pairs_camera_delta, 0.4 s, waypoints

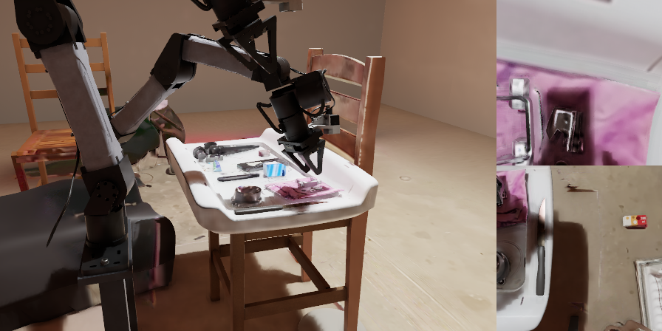R 20 -170 660, 47 80 38, 29 27 -92, 92. L 150 5 942, 41 85 32, 46 12 -88, 40. Camera 345, -1 -96 -28

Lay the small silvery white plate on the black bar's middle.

R: position x=+0 y=+0 z=+0 | L: position x=+7 y=+25 z=+11 rotation rx=-0.5 ry=+2.3 rz=+4.8 grip=-5
